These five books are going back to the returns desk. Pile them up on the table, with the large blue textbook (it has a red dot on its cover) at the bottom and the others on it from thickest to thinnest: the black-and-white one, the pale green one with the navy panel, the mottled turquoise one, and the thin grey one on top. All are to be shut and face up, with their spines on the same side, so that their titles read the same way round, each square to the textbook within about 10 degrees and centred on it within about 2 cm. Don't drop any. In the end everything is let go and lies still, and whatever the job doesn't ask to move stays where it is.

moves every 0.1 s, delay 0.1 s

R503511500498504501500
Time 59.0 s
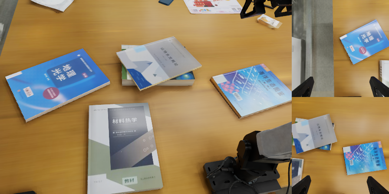C553 R576565362490588547598501519095 L403566330492588547599500516094

R507522500497508501500
R510534499495513501500
R513537498496516502500
R512530499498517502500
R513530498499517501500
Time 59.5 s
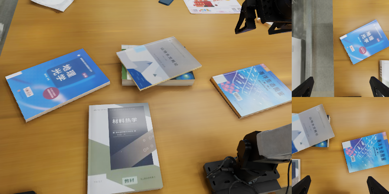C553 R579580360495592539600503507095 L403566330492588547599500516094

R513530497500518501500
R513531495500517501500
R513532494500518501500
R512532494500518500500
R512532493500517500500
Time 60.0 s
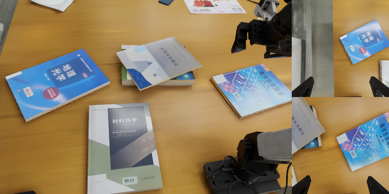C553 R583595357500594534599504487095 L403566330492588547599500516094

R512532490500517500500
R512532489500518500500
R511531488500517499500
R511532487500517499500
R511532485500517499500
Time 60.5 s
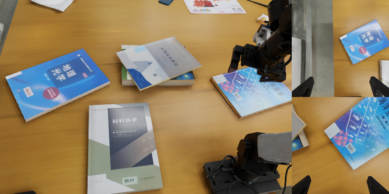C553 R586611351506596528595503469095 L403566330492588547599500516094

R511531484500517499500
R510528484500516499500
R509524486501514498500
R508520488501512498500
R507516490501511498500
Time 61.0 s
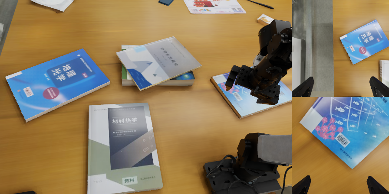C553 R588624343511597523588501453095 L403566330492588547599500516094

R507512492501509498500
R506507495501507498500
R505505495501506499500
R504505495501505499500
R504506493500505499500
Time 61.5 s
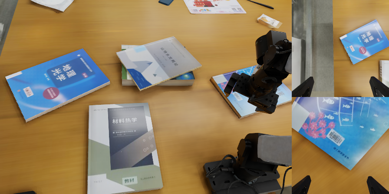C553 R590628341513597522585501447095 L403566330492588547599500516094

R503507492500505499500
R504506492500505498500
R504506492500505498500
R504504494500504498500
R503502496500503499500
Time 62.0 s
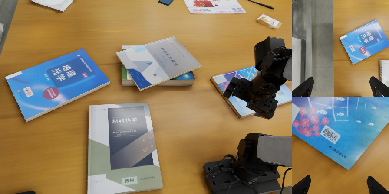C553 R590631339515597521582500443095 L403566330492588547599500516094

R503500497
R502499497
R502499496
R502499496
R502500496
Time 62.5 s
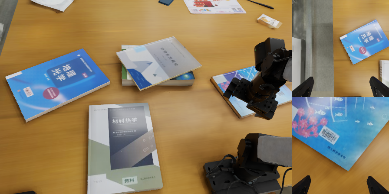C553 R590631339515596523582501443095 L403566330492588547599500516094

R501501496
R500501496
R500501497
R500501498
hold
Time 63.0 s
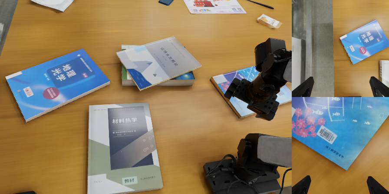C553 R591631338516596522581500442095 L403566330492588547599500516094

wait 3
R501510501
R501518502
R502523503
R502517506
R503511512503499499500
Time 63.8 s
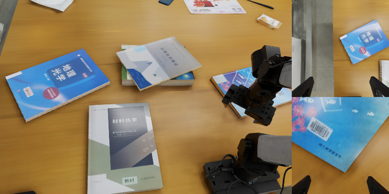C553 R591638336515597518581498441095 L403566330492588547599500516094

R503508515504499499500
R503508515503499499500
R503508512503499500500
R504507512503499500500
R503506510
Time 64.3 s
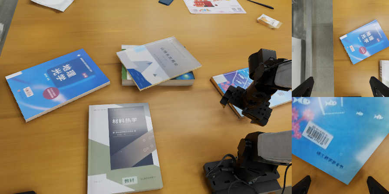C553 R592641339516597519580499440095 L403566330492588547599500516094

R501506507
R499506504501498500500
R499505503
R499503504
R499503503
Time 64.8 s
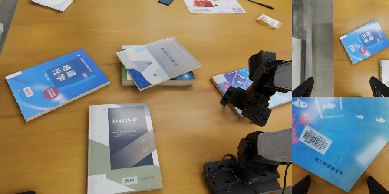C553 R592642340516597520580499440095 L403566330492588547599500516094

R499503502
R499503502
R500503502
R500503501
R500503500
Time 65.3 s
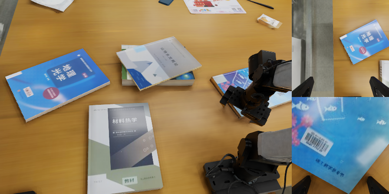C553 R592642341516596521580500440095 L403566330492588547599500516094

R499503499
R499503499
R499502498
R499503498
R502499505
R505495513
R505494515
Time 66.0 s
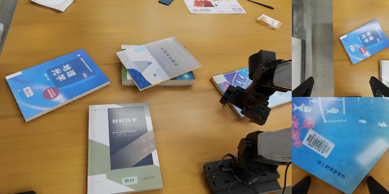C553 R593642342516596521581500441095 L403566330492588547599500516094

R500500500500500500500
hold
R499500496
R500500496
R501497498
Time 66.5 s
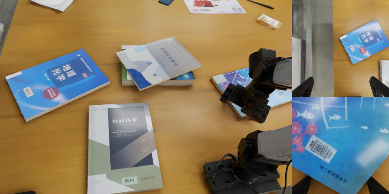C553 R593642343516596522581500441095 L403566330492588547599500516094

R502493500498500500500
R503493502
R503493505
R508490519503502498500
R513486531507504497500
R517486540507507497500
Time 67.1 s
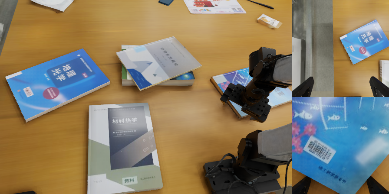C553 R594642344516597519580498441095 L403566330492588547599500516094

R519487545507509497500
R523487552508511497500
R526487558509513496500
R500500500500500500500
R500500500500500500500
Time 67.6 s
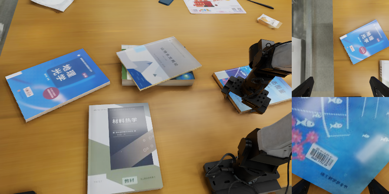C553 R597642353515598515577498436095 L403566330492588547599500516094

R497500487
R496499486
R499499492
R500499495
R505490505503501497500
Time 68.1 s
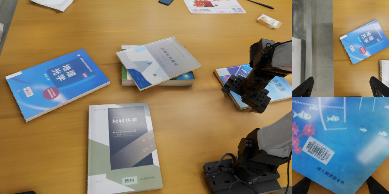C553 R597642352516597518577499436095 L403566330492588547599500516094

R510482514508502495500
R515482527508505495500
R519484539507508497500
R520486549506510498500
R524487555508512498500
R527486557509514497500
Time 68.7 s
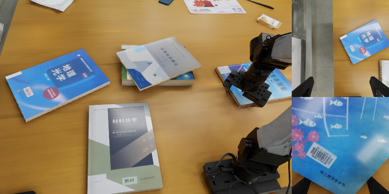C553 R600641359517597515574497433095 L403566330492588547599500516094

R528486558509514496500
R528486557509514496500
R527487556509514496500
R523488546508512496500
R520489537507510497500
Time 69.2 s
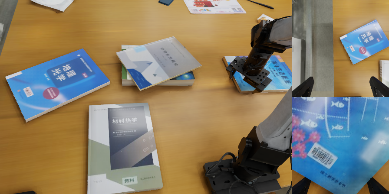C553 R606641375520597514565498424095 L403566330492588547599500516094

R515489525506507497500
R512490518505506497500
R506493508503505498500
R502495502502504498500
R499496498501504499500
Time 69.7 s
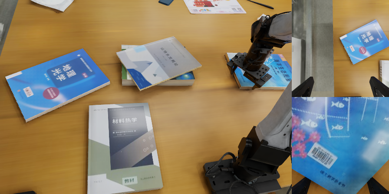C553 R607641377520597513563498422095 L403566330492588547599500516094

R499496498501504499500
R499495495501504499500
R497492494502503498500
R498490496502502498500
R498481499503502498500
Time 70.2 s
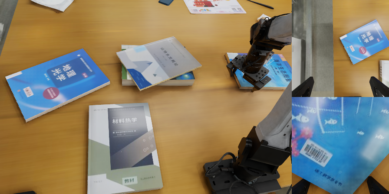C553 R607642374520597512561497421095 L403566330492588547599500516094

R499474503503501499500
R499476504503501499500
R499479505503501499500
R499483507504501499500
R500485508504501499500
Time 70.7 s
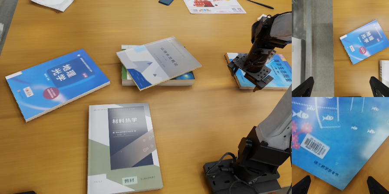C553 R606639373520597511561496421095 L403566330492588547599500516094

R500485509504501499500
R500485509504501499500
R500486509504501499500
R501490506503501499500
R501496502
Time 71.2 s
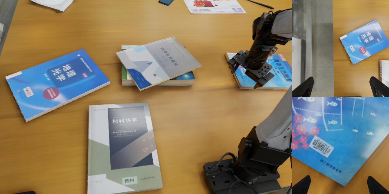C553 R606635375521597514560498420095 L403566330492588547599500516094

hold
hold
hold
hold
hold
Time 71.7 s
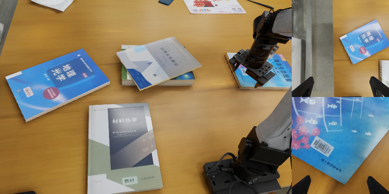C553 R606635375521597513560498420095 L403566330492588547599500516094

R500495500 L505503502500501499500
R500489500 L510506505499502499500
R495489502499495500500 L518511508498503498500
R490492503499490500500 L524514509498503497500
R481494503497482500500 L525516509497502497500
R476495504495476500500 L524516509497501498500
R473489504495472500500 L524515508498501498500
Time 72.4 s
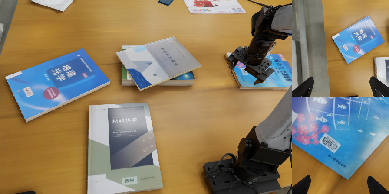C553 R602633376521597514569495428095 L413570334500590545600496508094

R472485505495471501500 L524516507497500498500
R472480503494470501500 L524516506497500498500
R471477502494470501500 L524515505497500499500
R470483499494470502500 L524517504497500499500
R470491497494470502500 L524517503497500499500
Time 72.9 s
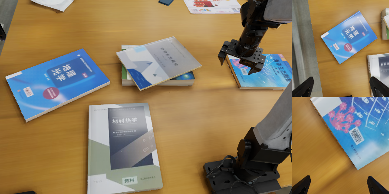C553 R592625380517597516589491455095 L425576336505591541600494503094

R470498495493469502500 L524518502497500499500
R470500496493469502500 L524517501497500500500
R470499497494469502500 L524517500497500500500
R470500498495469502500 L524517499497500500500
R470502497494469502500 L523517498497500500500
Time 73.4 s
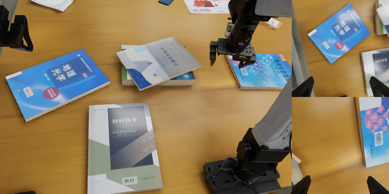C553 R582624379513598514599489490095 L437582335509592537600492498094

R469502496494469502500 L523518497497500501500
R469502496494469502500 L523518495497500501500
R469504495494469502500 L523518494497500501500
R470505493493469503500 L523518493497500501500
R471506493493469503500 L522517493498500501500
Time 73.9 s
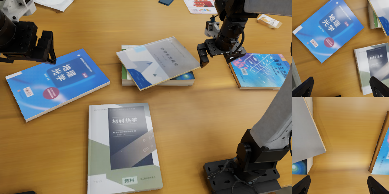C553 R571623378509599514596488526095 L448588332511594533599491493094

R471507492493469503500 L522518491498500502500
R470509491493469502500 L521518490498500502500
R469511489493469502500 L521518489498500502500
R469512489493469502500 L520517489498500502500
R470512489492469503500 L519517488498500502500
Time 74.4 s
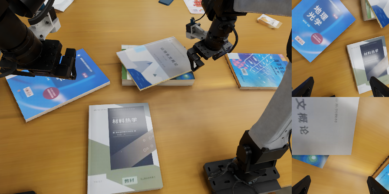C553 R561623376504599513580489559095 L459595328513595530599490487094

R471512488492469503500 L518517487498500503500
R471511487492469503500 L517518485498500503500
R471509486493469503500 L517519484498500503500
R471508485493469503500 L516519483499500503500
R471507484493469503500 L515518483499500503500
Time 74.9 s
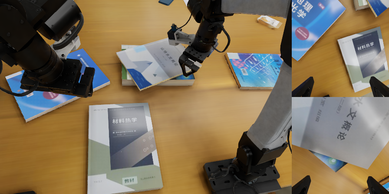C553 R551623373500599510554491584095 L468601321514596526598491482094

R472508483492469503500 L514518482499500503500
R472508482492469503500 L513517482500500503500
R473508481492469503500 L512518481500500504500
R473508480492469503500 L511518480500500504500
R474507480492469503500 L510517480500500504500
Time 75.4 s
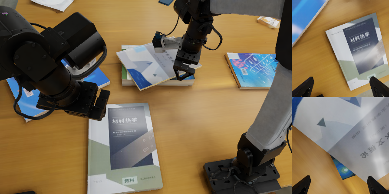C553 R542623369497600507521494598095 L476607312514596524597492477094

R474507479492469504500 L509518480500500504500
R475508478492469504500 L508518479501500504500
R475508476491469503500 L506519478501500504500
R475508476491469503500 L505519478501500504500
R475508476491469503500 L504518478501500504500
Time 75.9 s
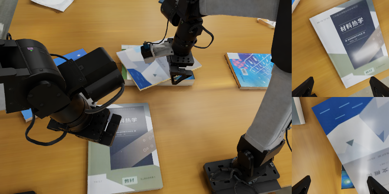C553 R532623364494600503485496599095 L482614301513597521595493471094

R477508474492469504500 L503517478502500504500
R478508473491469504500 L502518478502500504500
R479508472491469504500 L500518477502500504500
R479508472491469503500 L498518477503500504500
R479508472491469503500 L497518477503500504500
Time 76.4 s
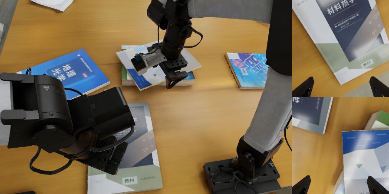C553 R524623358492600498451498587095 L485620290513597521594494465094

R480508471491469503500 L496518478503500504500
R481508470491470503500 L495518479504500503500
R483508469491470503500 L493518478504501503500
R483508470491471503500 L491518479504501503500
R486508472490473503500 L491515483504500503500
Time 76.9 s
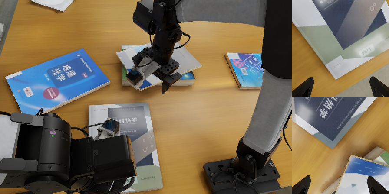C553 R516623351491599493423497564095 L485627278513597520591496459094

R489508476491477503500 L492511489504499502500
R493513479491483502500 L493507495504498502500
R496516482491488501500 L492505499504498502500
R498519484491491500500 L492505501504498503500
R499521485492493500500 L491505501504498504500
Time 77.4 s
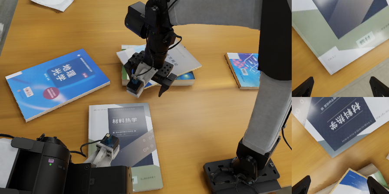C553 R512623347490599490413496548095 L486629274515597521591495458094

R499522485492494500500 L491504502504499504500
R500522484492494500500 L490504502504499504500
R499522485492495500500 L490505502504499504500
R500520485492496500500 L489505502504499504500
R501518486492496499500 L490504503504499504500
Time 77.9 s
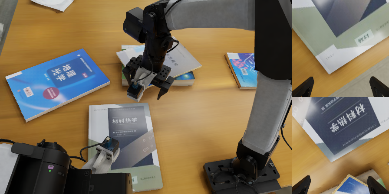C553 R511627347490599489411496545095 L486630272515597521590495457094

R501515486492497499500 L490503505504499504500
R502514486492497499500 L491503505503499504500
R502513487492498499500 L491502505503499504500
R502513487492498499500 L490503505503499504500
R502511488493498499500 L491503504503499504500
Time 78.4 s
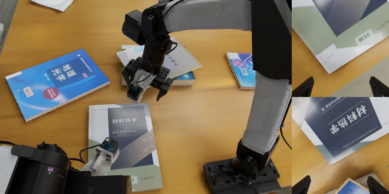C553 R511629345490599486410497543095 L485630273515596522590496458094

R502507491495499499500 L492502503502499503500
R501502495 L495501502
R501500497 L497500501
R502500498
R502500499
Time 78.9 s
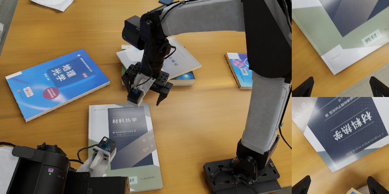C553 R511631343490598482409499542095 L483631274512596524591500458094

R502500499
R502500499
hold
hold
hold
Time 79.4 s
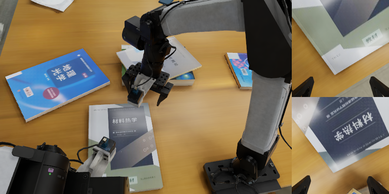C553 R512631343491598482409499542095 L483631274511596525591500458094

hold
R501510503 L499509500
R501518504 L498517500
R500524506500501500500 L498521500
R498518508 L502514500
R494513508 L508512502
R493510506503500503500 L511510503
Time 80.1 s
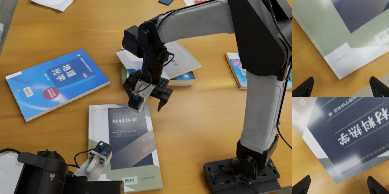C553 R513637342493598479409503542095 L481636274511596524591501458094

R493510504502501502500 L509512504
R494511503 L508511504
R493510502 L507510504
R493510502 L508510504
R493507502502501502500 L506508503
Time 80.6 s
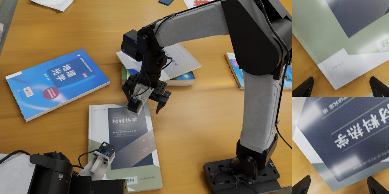C553 R512641341493598479409503542095 L483640275511596525591500459094

R495506503 L504507501
R496506504 L502506500499501500500
R496505504 L502505500
R496503505 L502504500
R496503505 L502503500
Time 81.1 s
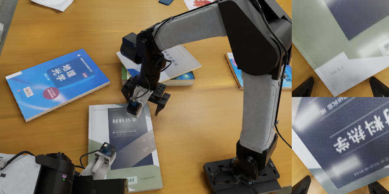C553 R512642341493598480409502541095 L483642275511596525591500459094

R496503505 L502503500
R496503505 L502503499
R496503505 L502502499
R496503504 L501502499
R496503504 L501502499
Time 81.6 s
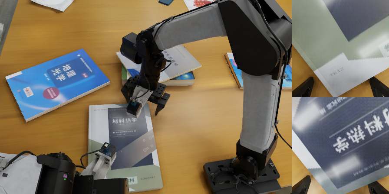C553 R511642341493598480409502542095 L483642275511596525591500459094

R497503504 L500502499
R497503504 L500502499
R498503503 L500502499
R499503503 L500502499
R499503502 L500502499
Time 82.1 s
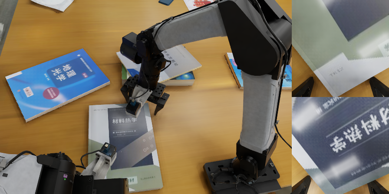C553 R511642342492598480409501542095 L483642275511596525591500458094

R499502502 L500502499
R495497497 L506497505
R491491492 L513492511
R490491489 L515492513
R490491488 L516492511
R496492485497500499500 L511492511503500498500
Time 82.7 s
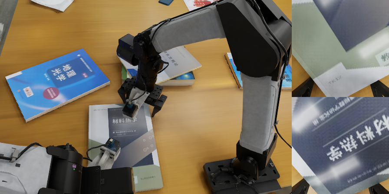C553 R509642339492598481410501543095 L485641278509597523591501458094

R501493477493498499500 L509491516507498497500
R511493470490499496500 L499492520509499499500
R521494463487501493500 L490492524511500502500
R525494461488506493500 L487492526511504501500
R529494460487510493500 L485491528511508499500
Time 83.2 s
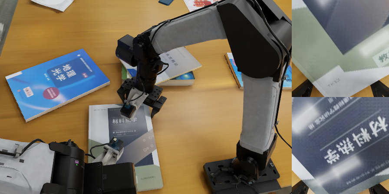C553 R508642339490598482412500548095 L486642279511597522588501453094

R533494458487514493500 L484490530511511499500
R534494456486515493500 L485489532511513499500
R533494455486516494500 L489488534512514498500
R530494454486516495500 L492487535512515496500
R527494454486516496500 L496486537513516495500
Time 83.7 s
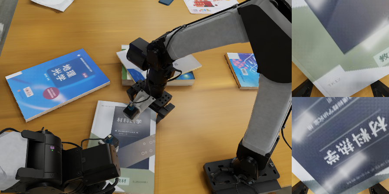C553 R515642336486598486426499568095 L478641283515597518576500435095

R525494454486516497500 L500485539513517494500
R522494454486516497500 L504483541514517493500
R520494455486516498500 L507482543515518492500
R517493455487516499500 L510481545516519491500
R515493455488516500500 L512480547516520490500
